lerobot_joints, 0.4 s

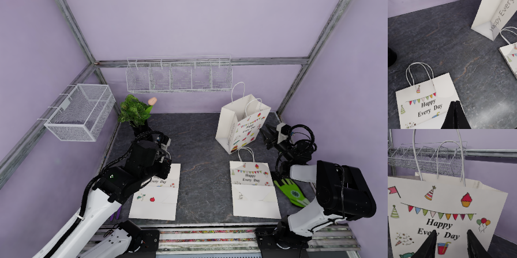R joints -14 98 33 75 -46 0, 421 -291 220, 85 51 13, 49 -86 12, 37. L joints -30 55 57 -45 -2 -6, 250 162 235, 63 -34 -70, -42 -90 5, 0. Camera -50 57 793, 64 -1 -77, -2 -100 0
{"right_j1.pos": -14.3, "right_j2.pos": 97.5, "right_j3.pos": 33.1, "right_j4.pos": 74.9, "right_j5.pos": -45.7, "right_j6.pos": 0.2, "right_grip.pos": 40, "left_j1.pos": -29.5, "left_j2.pos": 55.2, "left_j3.pos": 56.6, "left_j4.pos": -45.3, "left_j5.pos": -1.8, "left_j6.pos": -6.3, "left_grip.pos": 0}

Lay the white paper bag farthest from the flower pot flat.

{"right_j1.pos": -14.6, "right_j2.pos": 95.4, "right_j3.pos": 35.8, "right_j4.pos": 82.8, "right_j5.pos": -44.0, "right_j6.pos": 1.5, "right_grip.pos": 42, "left_j1.pos": -29.5, "left_j2.pos": 56.9, "left_j3.pos": 54.1, "left_j4.pos": -47.7, "left_j5.pos": -0.3, "left_j6.pos": -0.7, "left_grip.pos": 0}
